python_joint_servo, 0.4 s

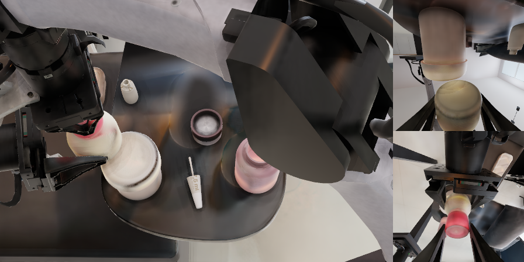R joints 46 126 116 -80 1 -43, 298 72 796, 0 -2 -100, 100 -3 1, 39. L joints 2 132 70 -67 77 -51, 298 73 728, -11 -98 -18, 99 -11 -2, 64. Camera -5 9 1328, 40 -9 -91, -32 -95 -5
right.servo_j([0.803, 2.200, 2.017, -1.404, 0.026, -0.743])
right.gripper.move(0.039)
left.servo_j([0.033, 2.312, 1.220, -1.164, 1.351, -0.888])
left.gripper.move(0.064)

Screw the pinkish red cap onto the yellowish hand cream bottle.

right.servo_j([0.791, 2.196, 1.992, -1.391, 0.004, 0.107])
right.gripper.move(0.038)
left.servo_j([0.030, 2.311, 1.220, -1.166, 1.353, -0.887])
left.gripper.move(0.024)
